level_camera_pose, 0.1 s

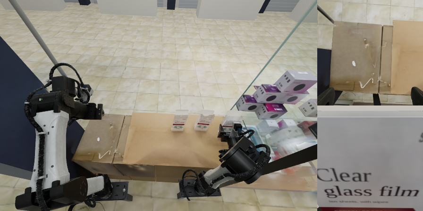R 426 678 379, 13 11 99, 99 -10 -12, 81. L -303 499 344, 1 88 47, 100 -1 1, 94. Camera 803, 1 78 62, 100 -1 0
R606669345513511599599490488081 L424625336501588547600499501094

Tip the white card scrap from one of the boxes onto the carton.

R607666350509502600599487492079
